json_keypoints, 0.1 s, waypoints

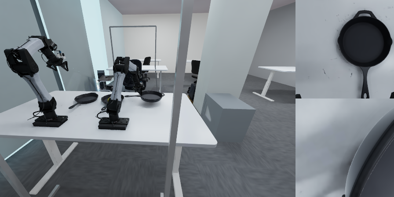R 383 -370 82, -9 -33 -94, -21 -92 34, 4. L 275 279 328, 49 0 -87, 0 -100 0, 94. Camera -650 -505 487, 92 6 -40, 7 -100 0
{"right": {"points": [393.4, -331.1, 195.1, 385.2, -359.1, 78.1, 380.0, -381.5, 86.4]}, "left": {"points": [216.0, 278.7, 432.3, 275.3, 221.4, 328.0, 275.0, 335.8, 327.8]}}

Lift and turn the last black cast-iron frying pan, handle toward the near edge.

{"right": {"points": [395.1, -334.0, 191.1, 385.9, -369.8, 76.5, 381.7, -387.7, 84.2]}, "left": {"points": [215.9, 278.7, 432.4, 275.2, 221.3, 328.1, 275.0, 335.9, 327.9]}}
